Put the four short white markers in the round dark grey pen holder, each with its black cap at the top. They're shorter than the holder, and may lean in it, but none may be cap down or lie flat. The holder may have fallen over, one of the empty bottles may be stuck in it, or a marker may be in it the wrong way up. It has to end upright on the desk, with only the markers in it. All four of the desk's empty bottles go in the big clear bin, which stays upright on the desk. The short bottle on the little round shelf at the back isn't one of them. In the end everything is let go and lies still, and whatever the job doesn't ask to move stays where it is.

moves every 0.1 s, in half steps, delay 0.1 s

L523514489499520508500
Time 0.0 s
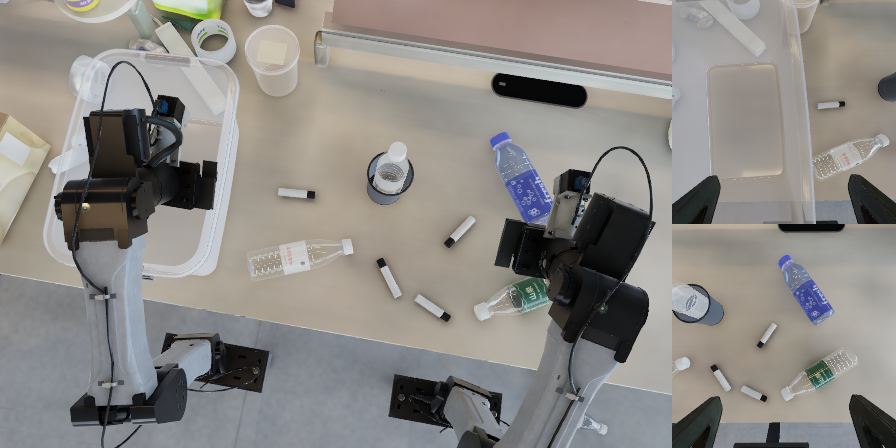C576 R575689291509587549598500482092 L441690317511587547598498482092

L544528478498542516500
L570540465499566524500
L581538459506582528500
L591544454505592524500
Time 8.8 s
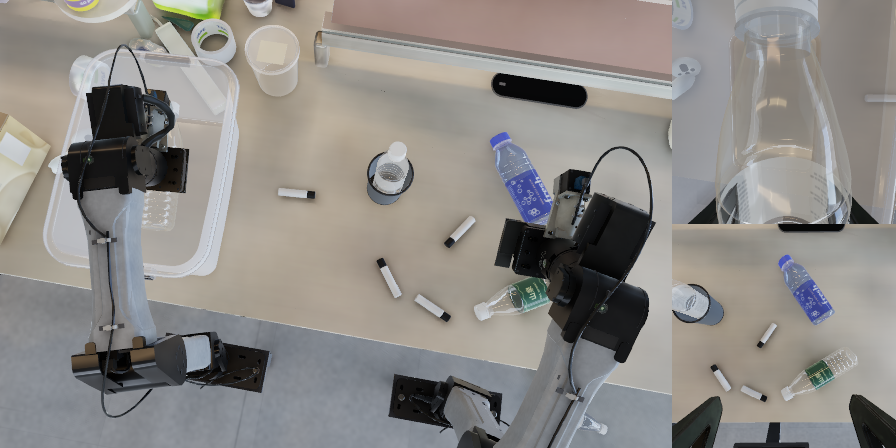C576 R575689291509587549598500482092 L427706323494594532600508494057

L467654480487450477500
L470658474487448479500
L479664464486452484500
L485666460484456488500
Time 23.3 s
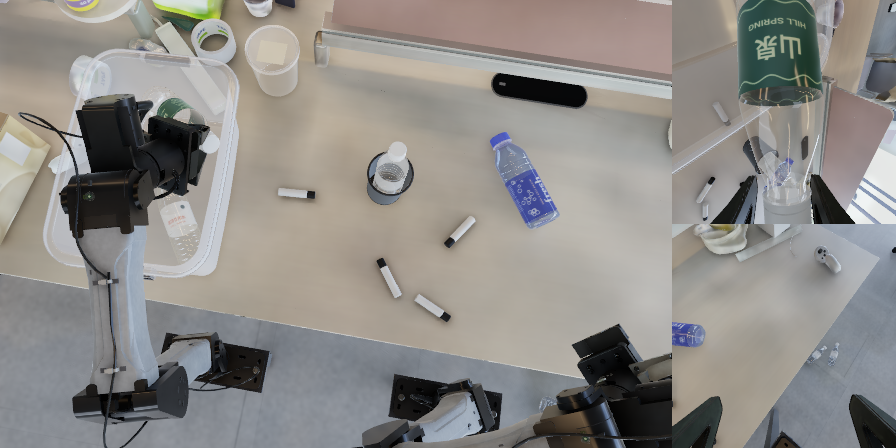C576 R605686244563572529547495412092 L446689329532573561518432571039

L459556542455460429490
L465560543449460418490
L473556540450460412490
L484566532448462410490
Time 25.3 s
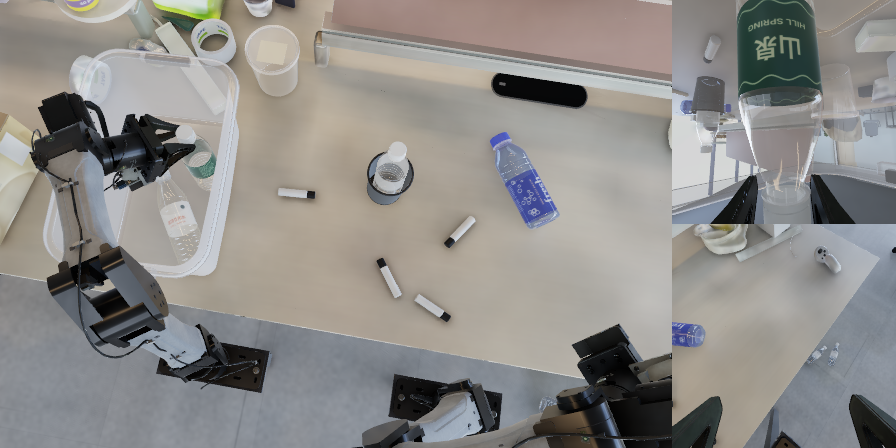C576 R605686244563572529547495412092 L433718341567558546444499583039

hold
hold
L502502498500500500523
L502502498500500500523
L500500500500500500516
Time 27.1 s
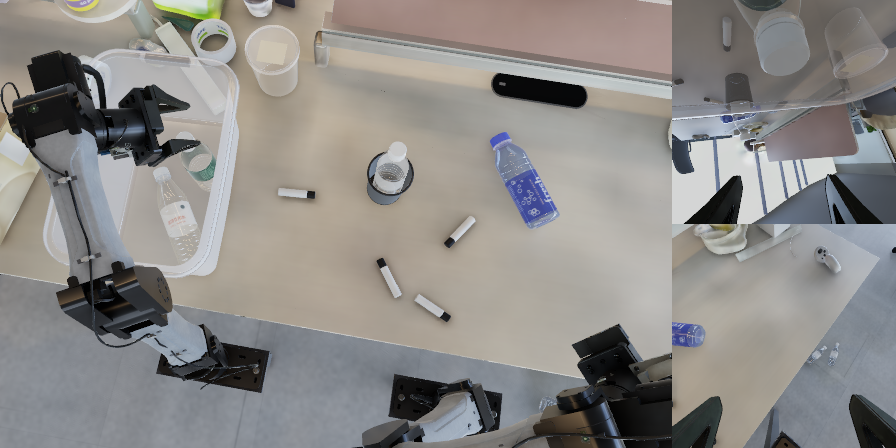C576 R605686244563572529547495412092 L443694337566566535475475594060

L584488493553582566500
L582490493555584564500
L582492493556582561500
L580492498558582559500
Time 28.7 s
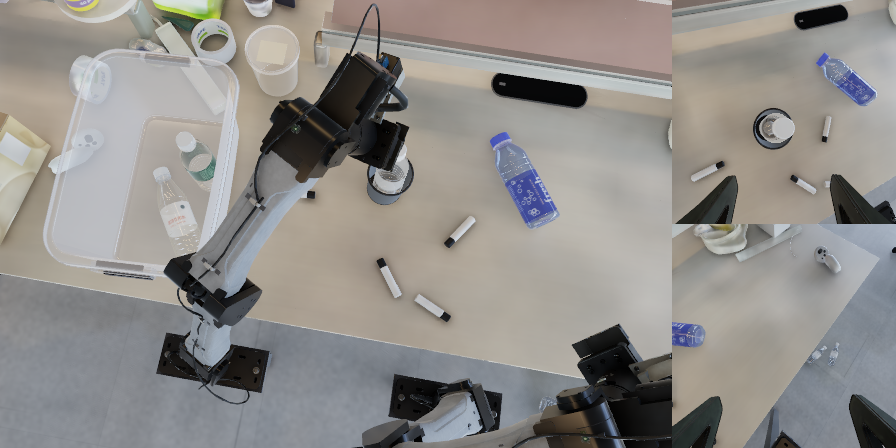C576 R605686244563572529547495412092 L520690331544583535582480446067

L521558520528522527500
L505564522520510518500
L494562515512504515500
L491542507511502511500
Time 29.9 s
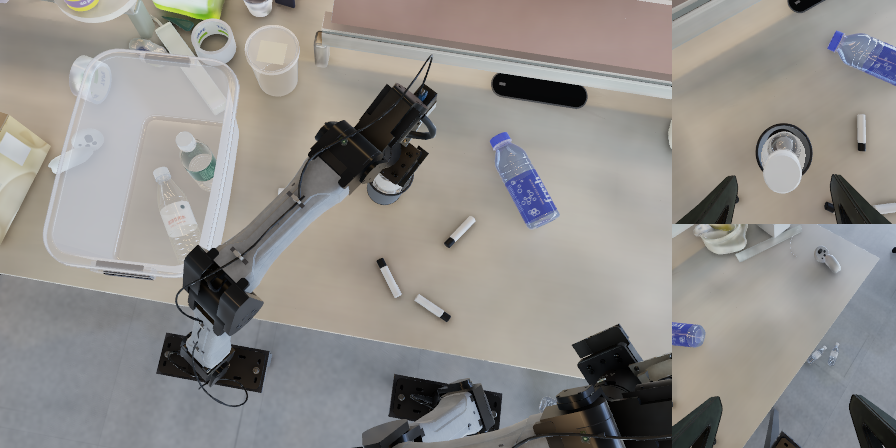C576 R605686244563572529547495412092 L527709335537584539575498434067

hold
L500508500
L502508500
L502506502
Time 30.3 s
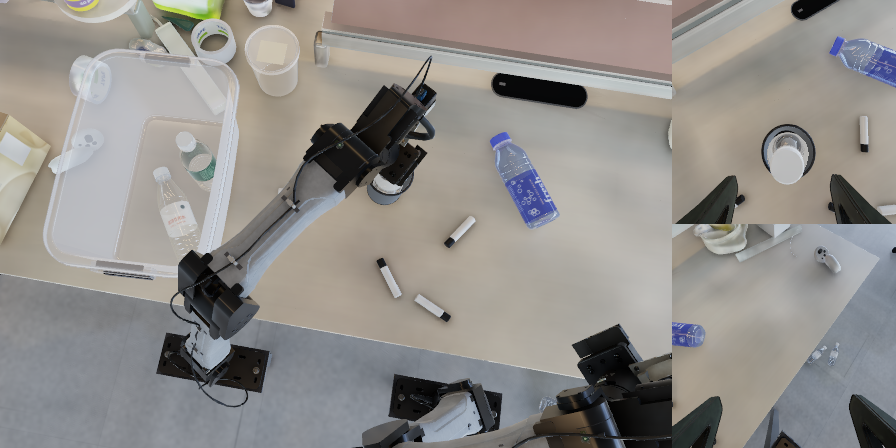C576 R605686244563572529547495412092 L526707335537583542575500434067

L502504502
L502504502
L502504500
hold
L502504500
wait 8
L501520506493500493500
L499538510488500483500
L499554508488500487500
L493550505489498491500
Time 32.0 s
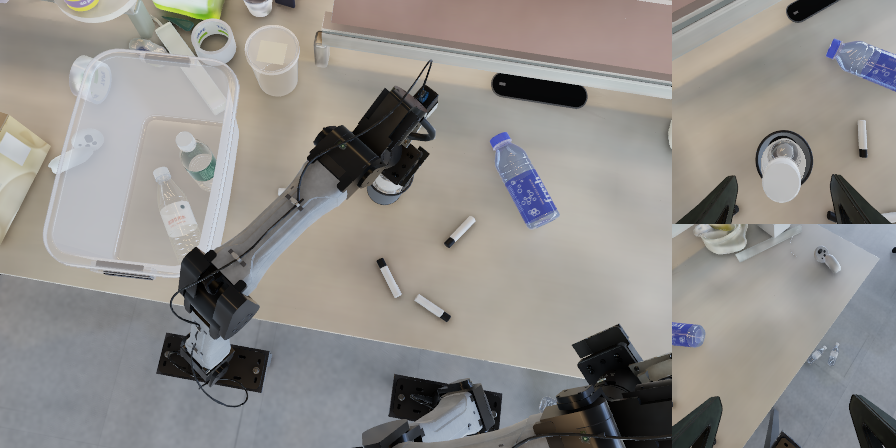C576 R605686244563572529547495412092 L528712336540582540574497433067

L494528503495498493500
L496520502495498495500
L494512503496498497500
L495506505498496496500
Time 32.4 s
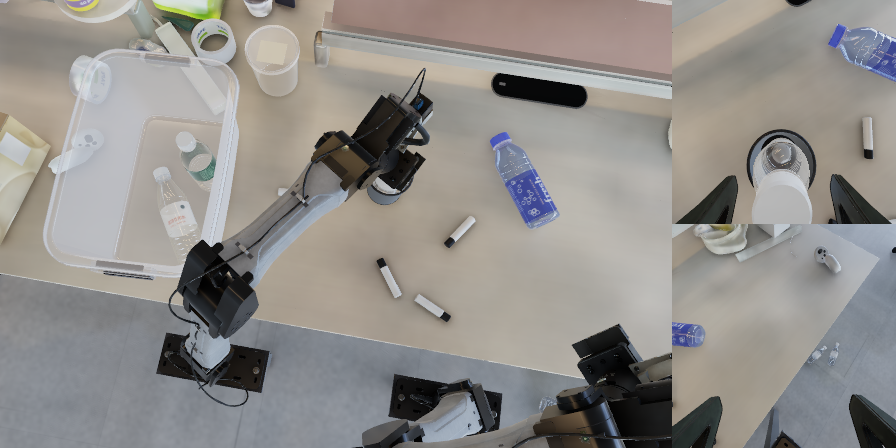C576 R605686244563572529547495412092 L528720337541583538574494433067

L493506505498496496460
L490504503498498496460
L490500503498498496474
L490498503498498498480
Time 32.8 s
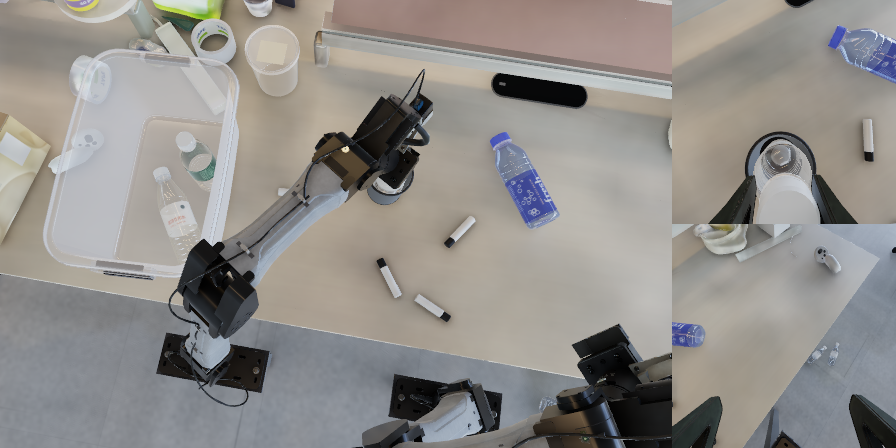C576 R605686244563572529547495412092 L529721337542583538574494433041

L490500501496498499480
L490498501496498499480
L492468503500498500490
L495438505506500501490
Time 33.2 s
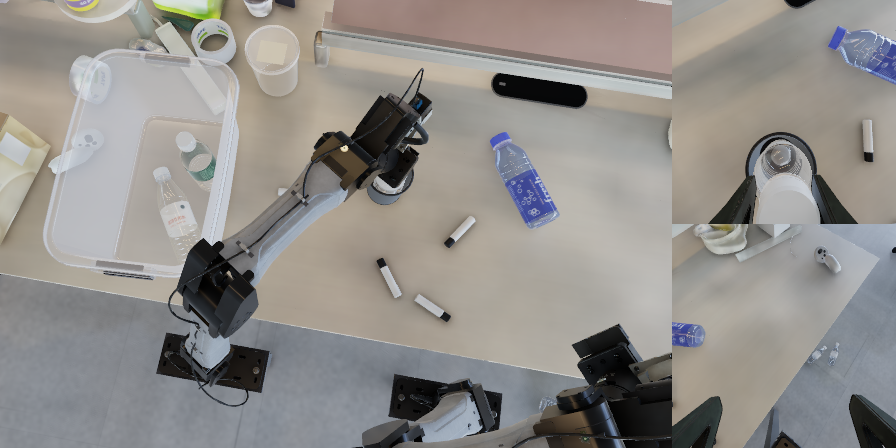C576 R605686244563572529547495412092 L528721337542583537574493433041

L498424502508500501490
L503420508512500496490
L503446508508500499490
L505468507508500499490
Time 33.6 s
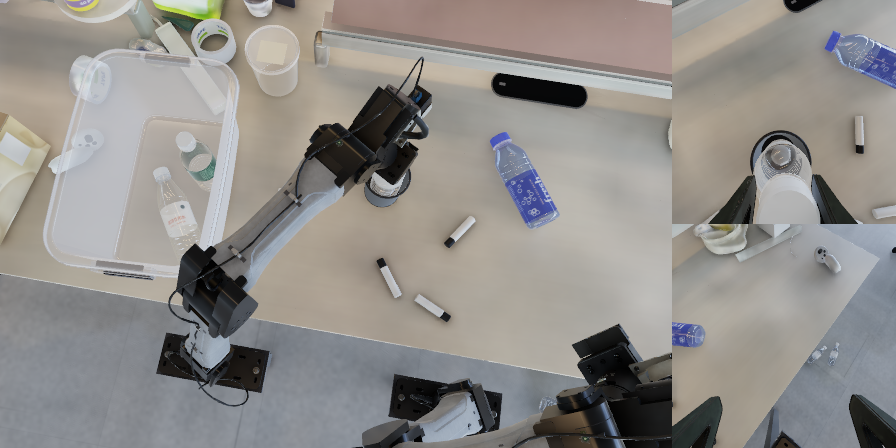C576 R605686244563572529547495412092 L527713336541583537574493433041

L505478509508500499490
L505484509506500501490
L505484509506500501490
L505484509506500501490
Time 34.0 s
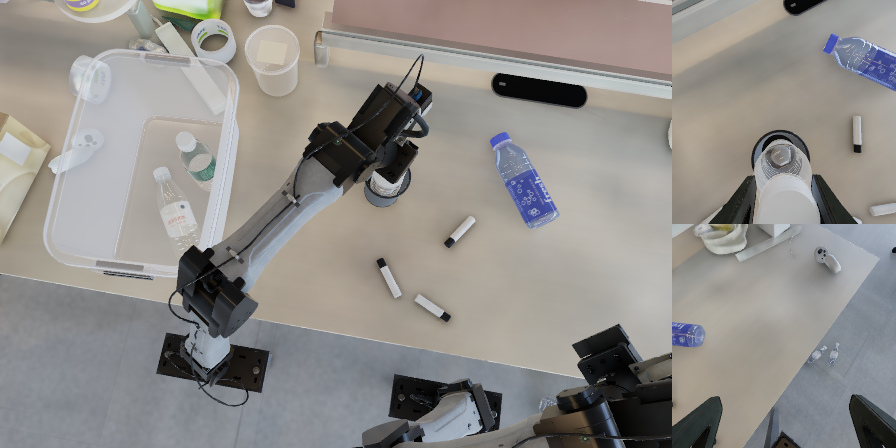C576 R605686244563572529547495412092 L527711336541583537574493433041

L505490507506500501490
L502498504
hold
hold
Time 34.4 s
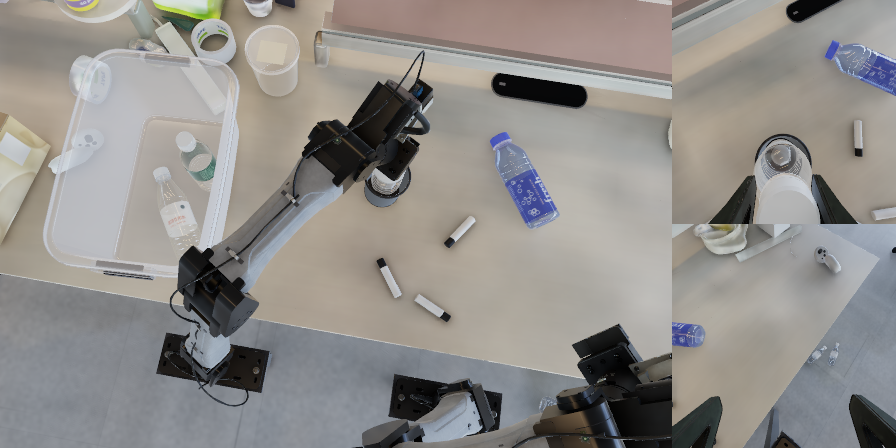C576 R605686244563572529547495412092 L527709337541582539575494434041

hold
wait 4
L500478500
L500458500
L500446500
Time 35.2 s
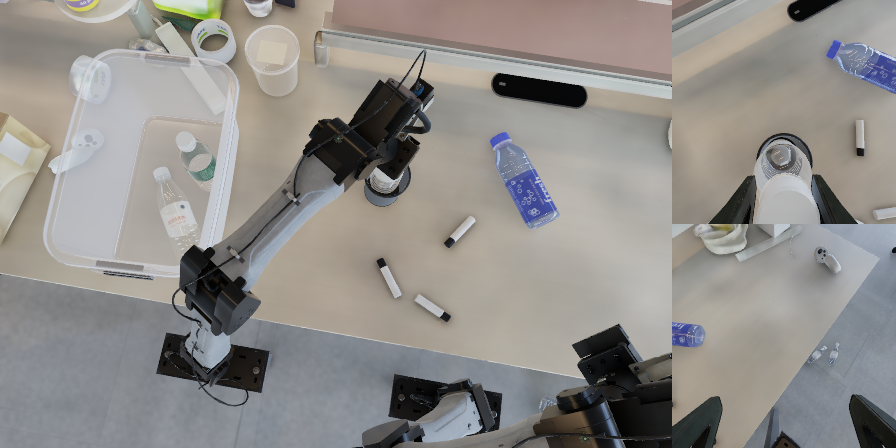C576 R605686244563572529547495412092 L527708337540583539575495434041

L502446500
L502456500
L502466502
L504474501
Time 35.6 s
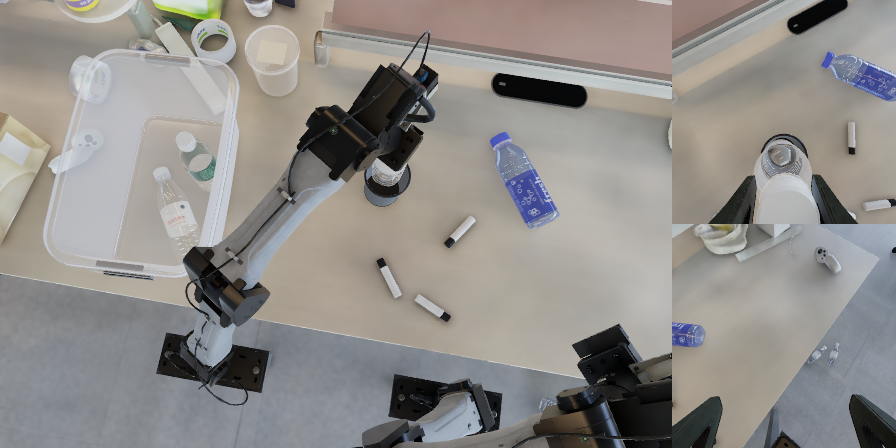C576 R605686244563572529547495412092 L527698337541582540575495434041

L504480501
L504484503
L504488501
L504492501
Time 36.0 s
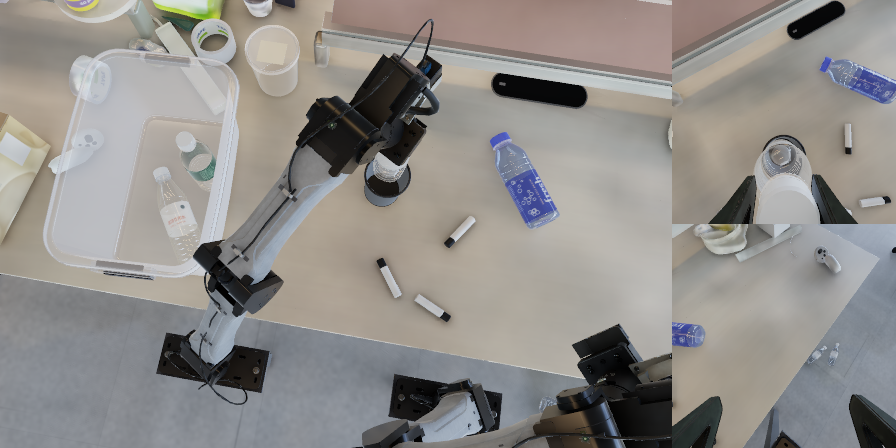C576 R605686244563572529547495412092 L527693338541582540575495434041

L502494500
L493490495
L485484490502502502490
L472476487511504505490
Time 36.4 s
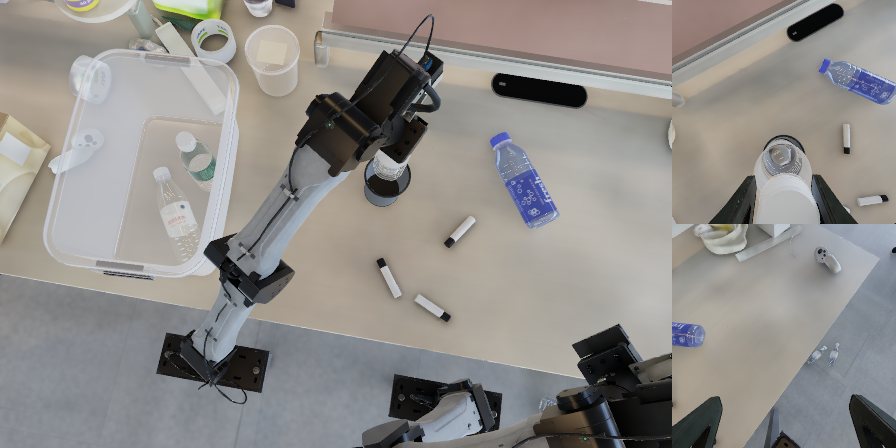C576 R605686244563572529547495412092 L527692338541582540575495434041

L462468485517506508490
L423432484537512519490
L395400485556518529490
L370384495568520546490
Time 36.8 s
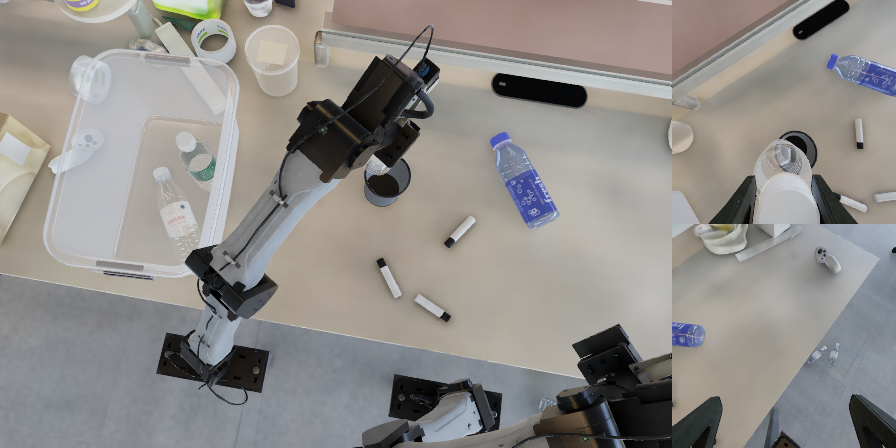C576 R605686244563572529547495412092 L522688337538580547571507430041

L350386507574518559490
L337406521568510572490
L332426526559502581490
L340456525540494577490
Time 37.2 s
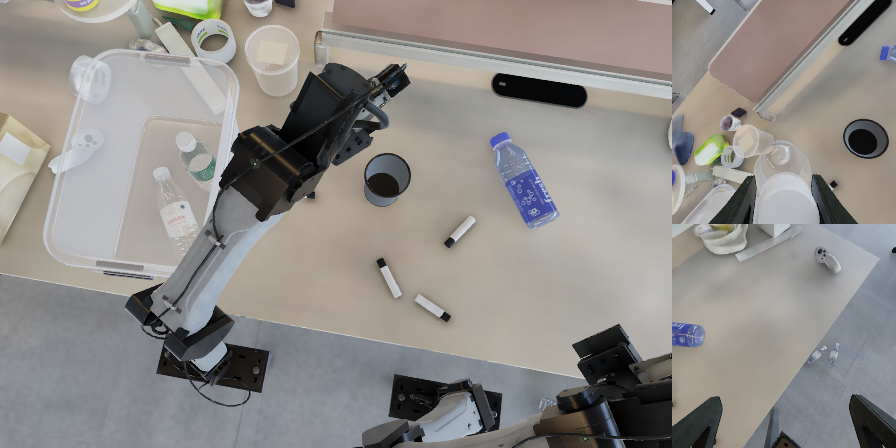C576 R605686244563572529546495412092 L501669338525565572558549435041

L344476522525486569490
L341508519507476554490
L339528519495468539490
L347546516487464522490
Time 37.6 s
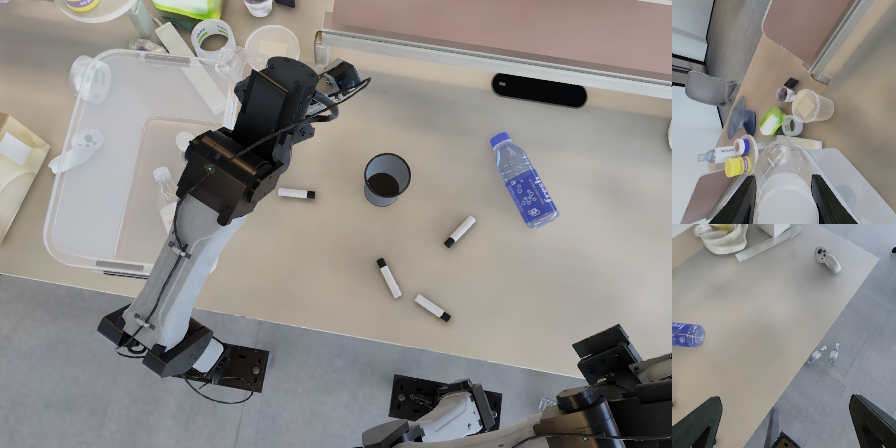C576 R605686244563572529546495412092 L477666343499560580542573446041

L360556512483464510490
L388554504484470502490
L411546499487476496490
L451528492493486495490
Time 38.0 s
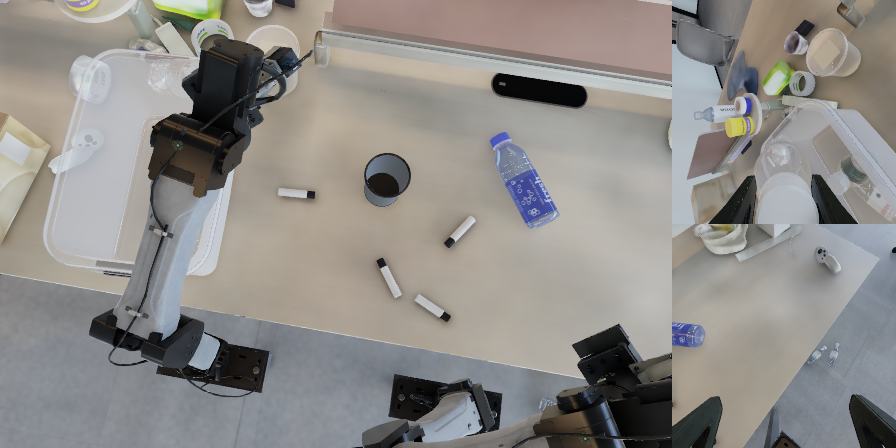C576 R605686244563572529546495412092 L455674348478565573546572449041

L478514489497494492490
L496506488499498492490
L496504488501498492490
L496504488501498492490
L496504488501498492490
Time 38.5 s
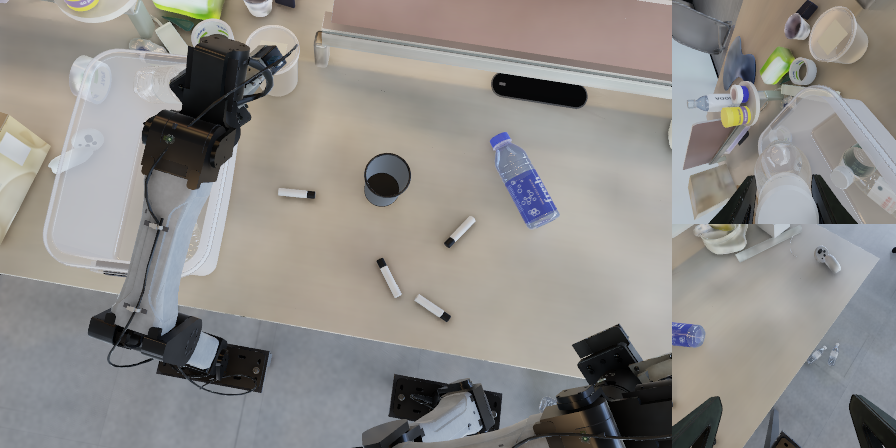C576 R605686244563572529546495412092 L451677348475567570548571449041

L497500490501500494490
L499498492
hold
hold
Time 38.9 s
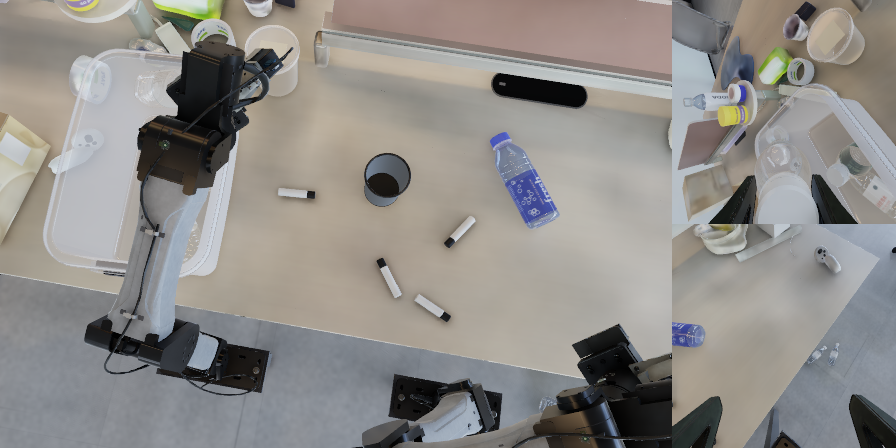C576 R605686244563572529546495412092 L450677347477567571550570450041

hold
hold
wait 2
L480538517494488483490
L464576533485478464490
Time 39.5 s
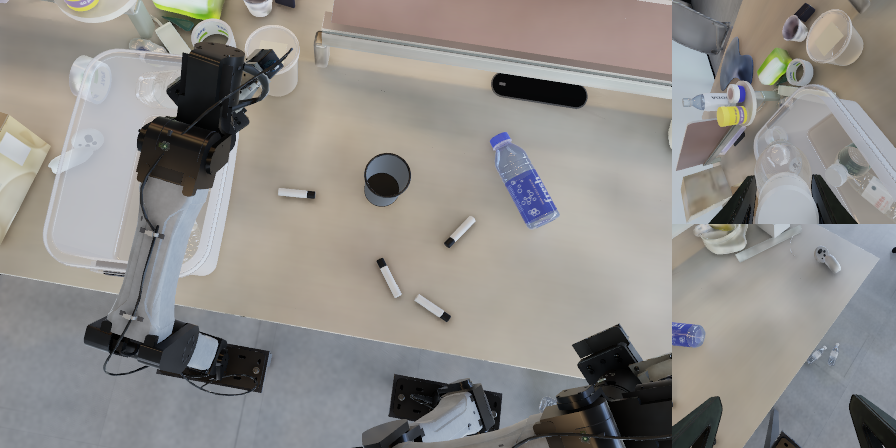C576 R605686244563572529546495412092 L450677347478567571551570450041

L449604545481468444490
L455616556481466430490
L467622555480468422490
L476618549480468420490
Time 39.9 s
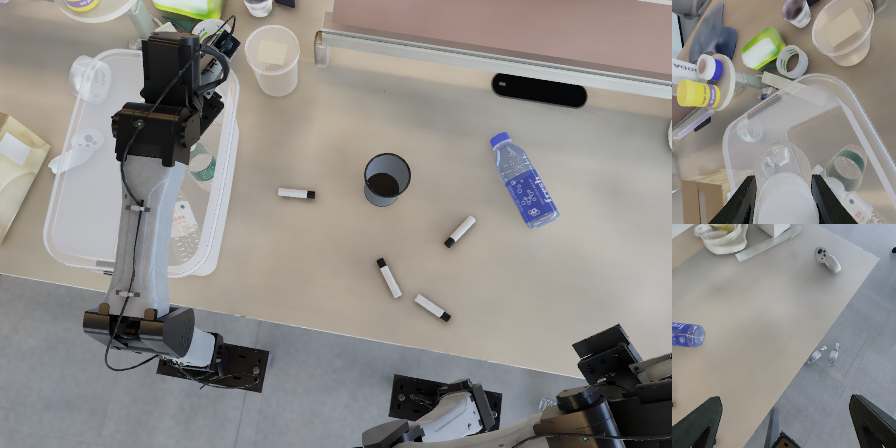C576 R605686244563572529546495412092 L438690353483576563576551459041

L491610543482470420490
L499606542484472421490
L509606537487478431490
L512604533488482441490
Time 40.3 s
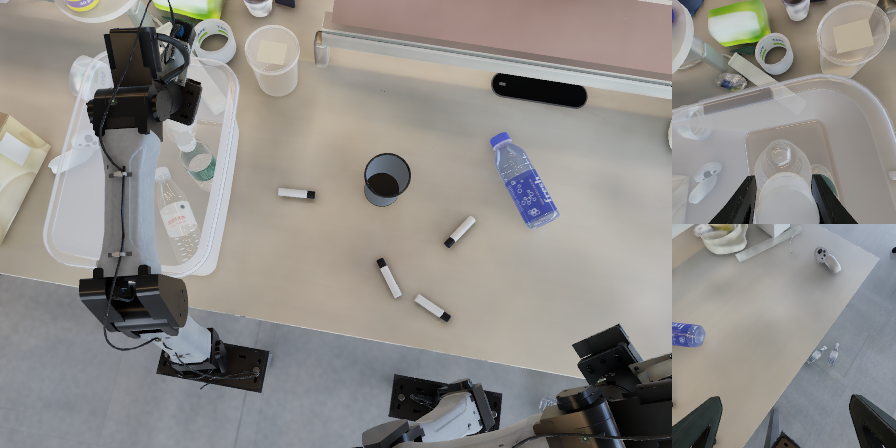C576 R605686244563572529546495412092 L431705360502582557595516474041

L520592518489492461490
L521580505491498477490
L517552504494502489490
L511530507497502492490
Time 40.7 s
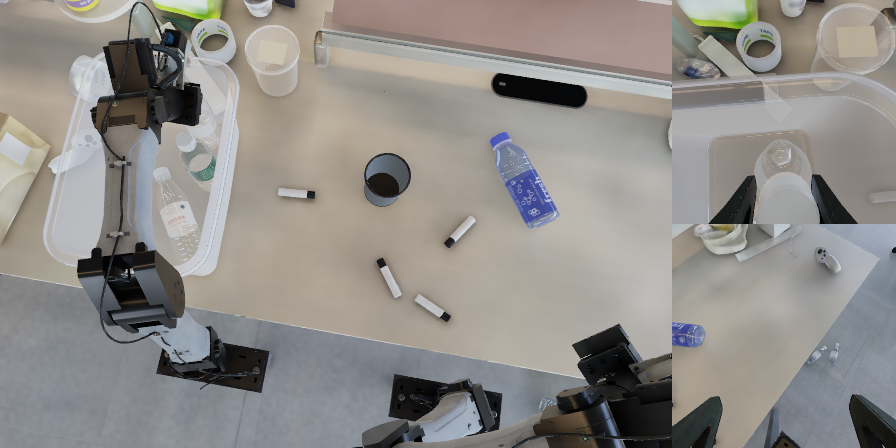C576 R605686244563572529546495412092 L432718363513582555598498480041

L509512509
L507514505
L506516503
L506516503
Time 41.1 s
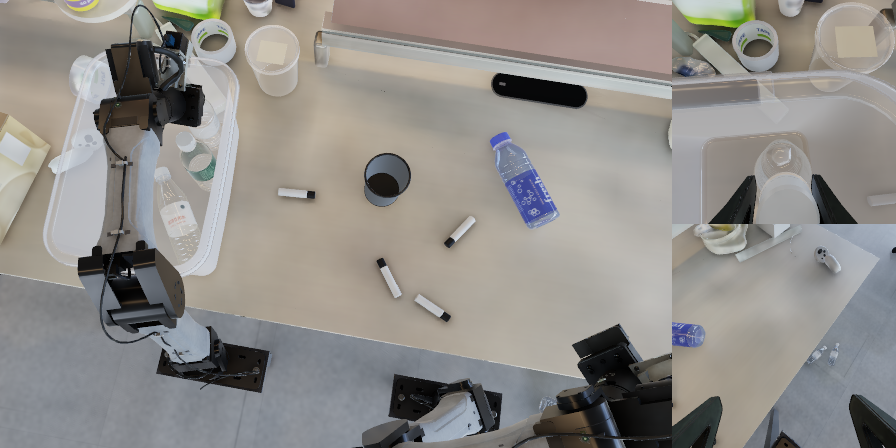C576 R605686244563572529546495412092 L433718363514582556598496480041

L506516503
L504516503
L504516503
L502514504
L502510502
L502504502
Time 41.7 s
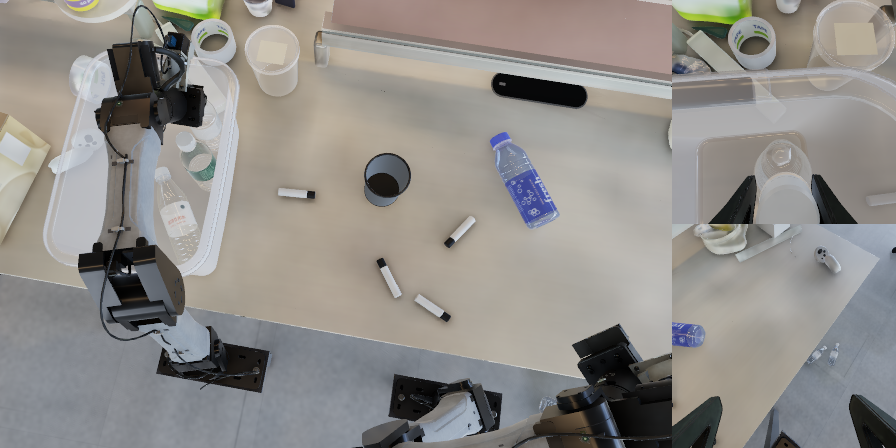C576 R605686244563572529546495412092 L433720364516582555598495480041

hold
hold
R478522517493474507500 L502500500500500502521
R456544534483448512500 L500500500500500500521
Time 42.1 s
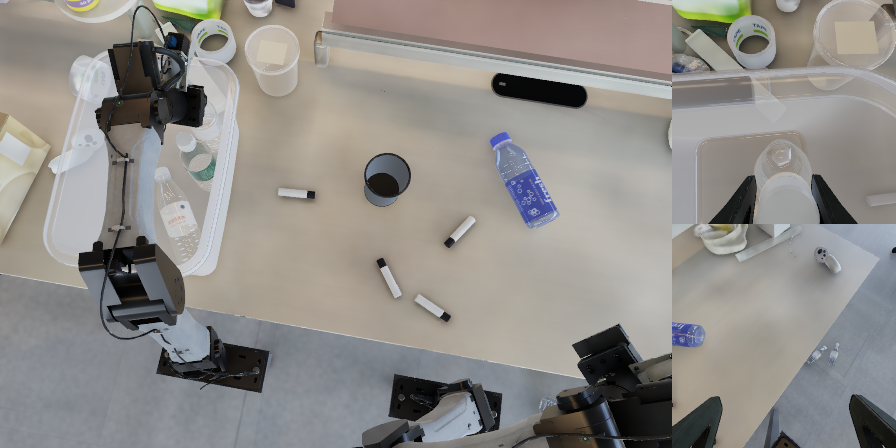C576 R605686244563572529547495412092 L433720364516582555598495480043

R437570542474422514489 L502500500500500500516
R430588549470404514489
R424600550470392516487 L500460498504502501500
R424602552474386517491 L499422496506504501500
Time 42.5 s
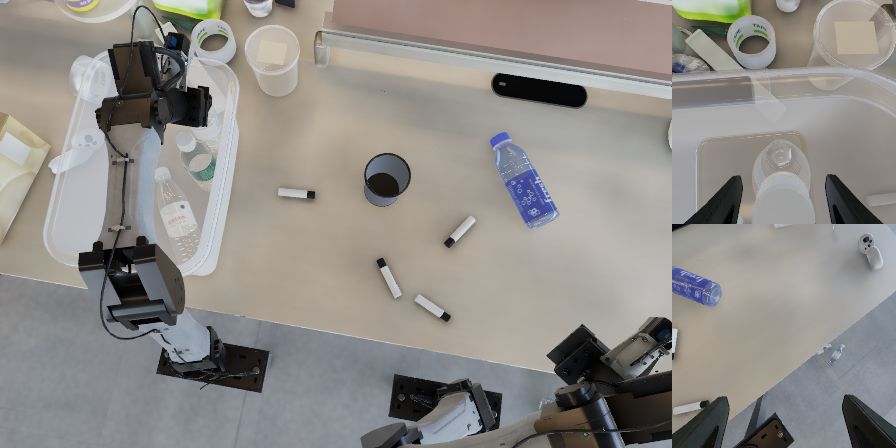C576 R597695248547580537573489432080 L433720363516582554598494480060

R420600551482382518487 L497398492508504501500
R416598549488382518491 L491392495512504502500
R411594548499380520487 L482414468506500501500
R407590544505382522490 L471424449504496501500
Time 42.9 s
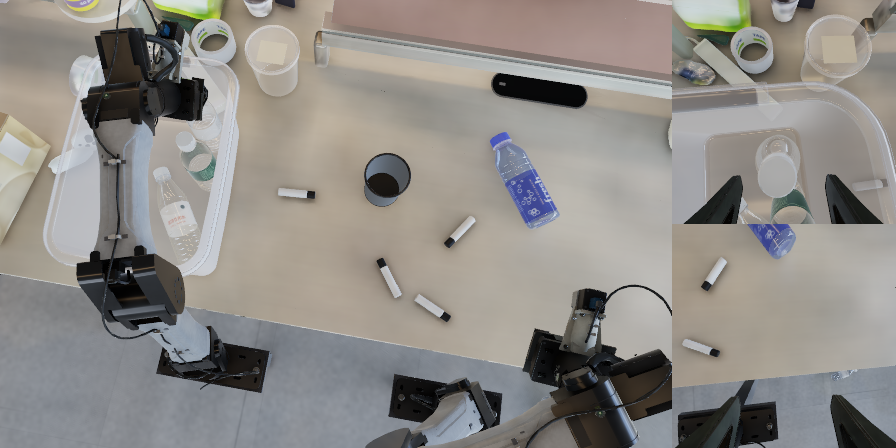C576 R586710255516588544598492482063 L433710361517583553598494479060

R407590542515384522486 L458444409498486500512
R407590542523386523490 L452448379496480499512
R400596539534390526493 L448458364496476501522
R398598537542392529500 L447472370498472502517
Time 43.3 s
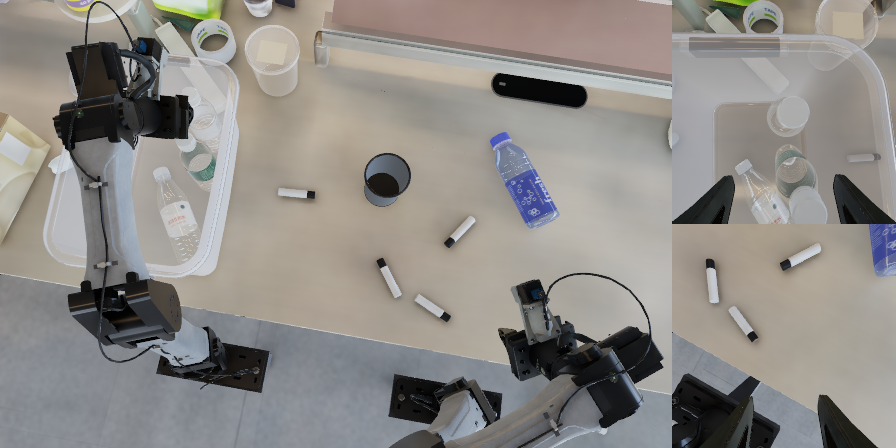C576 R574726261478587544593505537046 L427705347514586549599491487076

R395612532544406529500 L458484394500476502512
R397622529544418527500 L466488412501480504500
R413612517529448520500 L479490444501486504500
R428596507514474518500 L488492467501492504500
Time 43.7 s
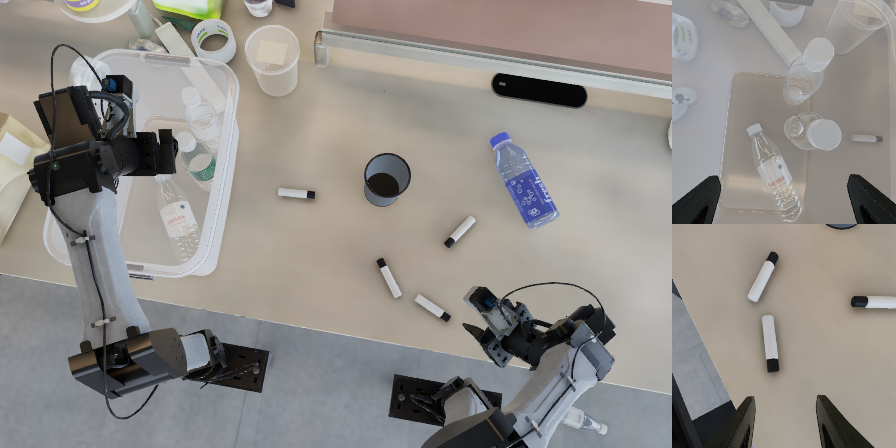C576 R561747267450576540565503576045 L421703332509586551600491498092

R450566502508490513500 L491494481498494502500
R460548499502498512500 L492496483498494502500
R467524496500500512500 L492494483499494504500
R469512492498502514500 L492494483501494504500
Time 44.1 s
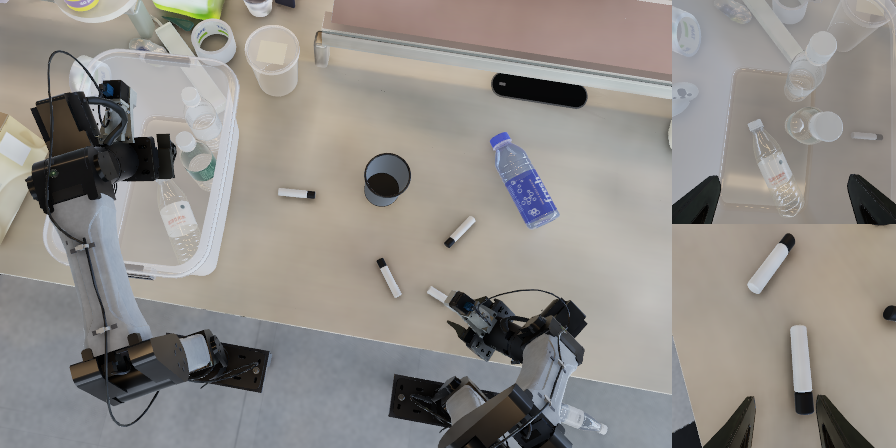C576 R558758269447574541558496581045 L420703330508586551600491499092

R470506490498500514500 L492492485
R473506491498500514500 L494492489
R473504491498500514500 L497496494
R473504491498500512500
